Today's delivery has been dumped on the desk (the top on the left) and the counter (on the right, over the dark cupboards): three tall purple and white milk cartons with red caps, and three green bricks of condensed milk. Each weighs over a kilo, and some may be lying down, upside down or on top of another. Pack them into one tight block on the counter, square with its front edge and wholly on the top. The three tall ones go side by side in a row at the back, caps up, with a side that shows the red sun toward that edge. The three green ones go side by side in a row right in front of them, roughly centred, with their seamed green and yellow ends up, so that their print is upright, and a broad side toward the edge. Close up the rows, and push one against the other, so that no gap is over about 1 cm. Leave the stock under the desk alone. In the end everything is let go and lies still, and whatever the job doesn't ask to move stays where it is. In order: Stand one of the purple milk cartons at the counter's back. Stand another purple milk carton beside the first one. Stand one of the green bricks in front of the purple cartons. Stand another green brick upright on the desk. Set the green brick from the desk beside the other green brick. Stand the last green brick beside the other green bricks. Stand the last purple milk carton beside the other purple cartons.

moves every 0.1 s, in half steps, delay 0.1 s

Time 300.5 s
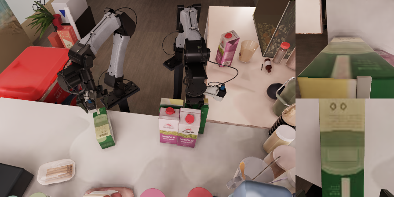C550 R430664375511595469405500468086 L539663368514597478484481403055

R519556493505496497500 L502506513504500498515
R524584494511498494500 L506520521511500496500
R518588497511502494500 L505522515514500493500
R514578499510504495500 L502516507514502493500
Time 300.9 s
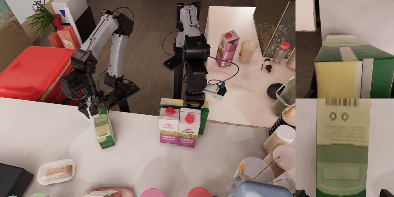C550 R432672370511594468407499464086 L538660367512596473484475404071

R508558499507506498500 L500500497514502493500
R507548501507506498500 L498502493519502493500
R506536508507506498495 L500520500526500491500
R508528515508504497495 L500540506532500491500
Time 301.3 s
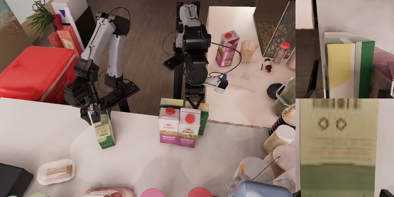C550 R432677367511594466406498465085 L536649366511595472484474405071

R508524518508504497494 L503532524528500490500
R507522517507502498500 L509516532518498489500
R507522517507502498491 L533514550516496488521
R507522517507502498492 L556508570519494485521
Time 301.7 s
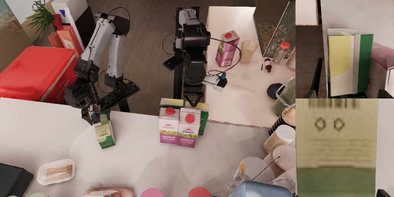C550 R432678367511594467406499466074 L535647368511597478484479403083

R505516512507502498500 L569502579517492483510
R505510507503500500460 L581506578516492482500
R502506504503500500460 L582516579519494482500
R500504503502500501460 L575520581523496480500
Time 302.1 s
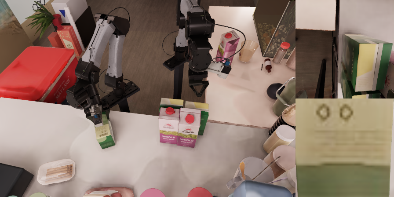C550 R433679368512594469406501467058 L542642379515597478488480403092

R500504503502500501460 L555528559520500483500
R500504503502500501460 L554528560520500483500
R500504503502500501460 L560530571521500481500
R500504503502500501460 L570526584521498481500
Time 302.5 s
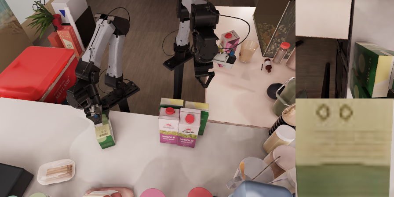C550 R433679368511594469406500467054 L548640388519596481490482402092

R500504503 L557522563520500483500
R499494502 L554522563520500483500
R499484502 L555530574523500483500
R498474499499500502490 L564532588523498483500
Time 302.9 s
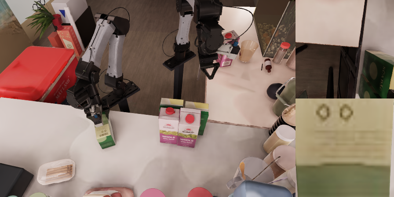C550 R433679368511594469406500467054 L555638397523596482492483402092

R495472496 L551526566522500484500
R498452496 L550526567522500484500
R497432495 L552534574523500483500
R496414489494500500490 L560534589524498481500
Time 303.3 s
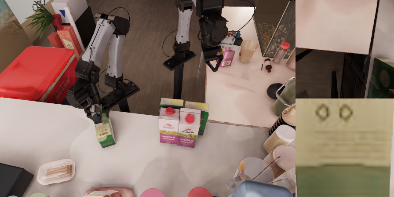C550 R434679372512596474405503468055 L562637408528595483494484401092

R494418473485500503490 L549528569522500484500
R501416459477504496490 L546526569523500486500
R509410447474512490490 L547534578524498484500
R517402446473516485490 L555534593526496483500
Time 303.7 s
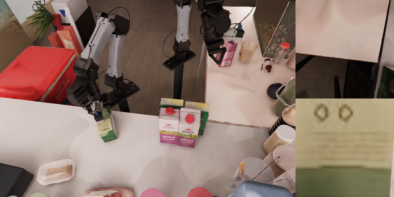C550 R435677376513598482405507470055 L567636417532593484496484401092

R513406440468512488490 L543530572523498486500
R518404434465514483490 L542530571525498487500
R526402433464518477490 L542536579526498485500
R535400435465520473490 L548536594527496484500
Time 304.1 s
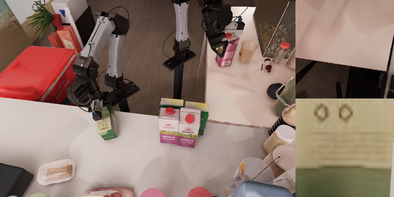C550 R437674376516597484403513480055 L573636428539591485500484401092

R531404437464514477490 L536530574526498488500
R531406437466516475490 L534530574527498487500
R534406437465516473490 L537538582529496488500
R541404438465520470490 L539538598529494485500
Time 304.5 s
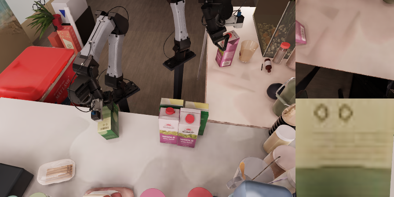C550 R440673376521596484403520490055 L576635438544589487502484401092

R535408438464514474490 L532532576528498490500
R537408439464514471490 L527534576530498489500
R538408441465516470490 L530542584530494489500
R543406442465518467490 L530542600532490488500
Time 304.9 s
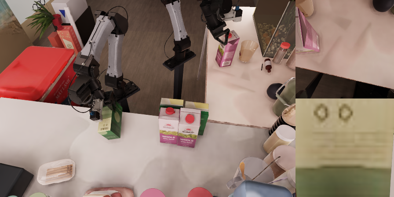C550 R443672375527595483404528503055 L581636450552585490507484402092

R539408443464512471490 L524536579531494492500
R543408445465514467490 L521538579531496492500
R547410448468516464490 L523546586533494492500
R550410448469516462490 L519546594533492492500
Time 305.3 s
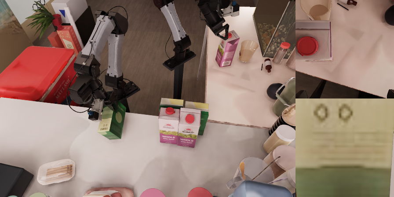C550 R446671374532593480407535512055 L584636460559580493511484402092

R558408452471520457490 L518542580534496495500
R563408454475524449490 L520544565535500496500
R568406458478526443490 L513544546534504503500
R571406461480528440490 L507546532532504512500
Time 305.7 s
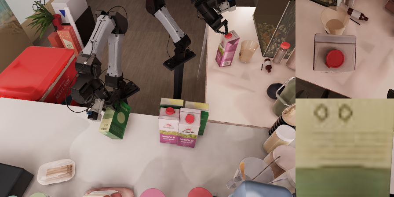C550 R451668373541589477416546529055 L586636471569573498513485402092

R573406465483528440490 L504542522528502514500
R573406471487526439490 L504540517524500513500
R570404474488526437490 L504540517524500513500
R571402477491526437490 L504540517522498514500
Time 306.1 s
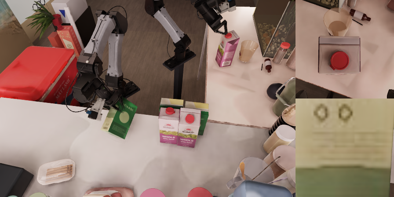C550 R456666373549584475429555545055 L586637472568573500512488401092

R571402479494524437490 L504534514519498511500
R571400482495522435490 L501522511513498506500
R570400484497522434490 L498510509506498502500
R567398487500522433490 L499502504
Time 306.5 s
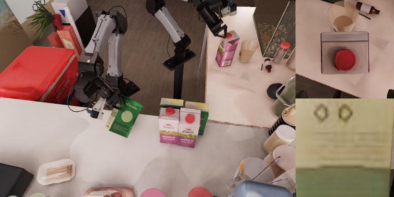C550 R461664373557578474449559563055 L587641473565576506513497401092

R566398488500520433490
R566398488501518435490
R564398490502518433490
R565396493505518433490
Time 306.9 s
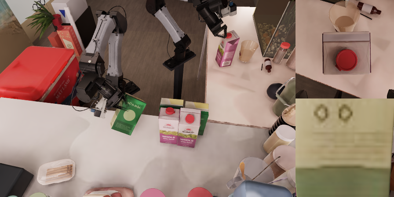C550 R465662375565572475469555578055 L587641473565576507513498401092

R562398496505518433490
R561398497505518433490
R559400499508518433490
R561402500511516433490
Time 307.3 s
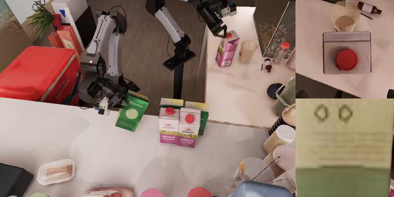C550 R469661377571567476489544589055 L587642474565576507513498401092

R560408501512516431490
R558412503513516430490
R557418504515514431490
R554420502512512434490
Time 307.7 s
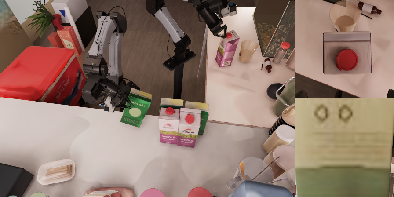C550 R473662380576561480506525597055 L587642474565576507513498401092

R548414494501508440490
R546414490497506442490
R543414487493506444490
R542416489495506442490
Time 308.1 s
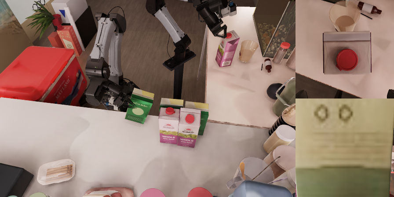C550 R476664383580558483513511598054 L587642474565576507513498401092

R543418490495504442490
R540416487492502445490
R539420489493502447490
R538422490495504448490
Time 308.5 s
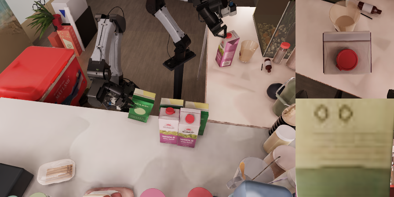C550 R477665384582554484517504598055 L587642474565576507513498401092

R535422490494502449490
R532420491492502454490
R529420488488502455490
R529422488487502457490
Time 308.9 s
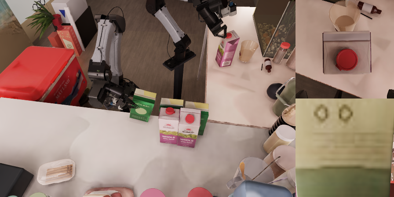C550 R478665384584552484518501598055 L587642473565576507513498401092

R529422488487500457490
R528422490489500458490
R526422485486500458490
R526422485486500458490
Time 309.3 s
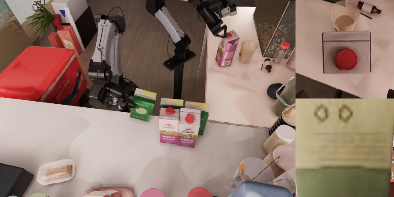C550 R479665385585551484519499598055 L587642473565576507513498401092

R524424484484500460490
R523428483485500463490
R520434483484500467490
R517440483485500471490
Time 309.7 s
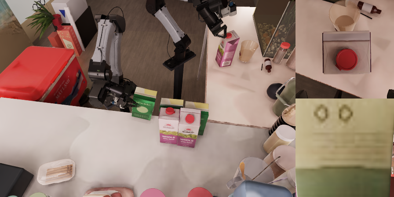C550 R480663384587546483519499598055 L587642473565576507513498401092

R515448489490500472490
R514460493494500476490
R511470496496500480490
R508478497497500485490
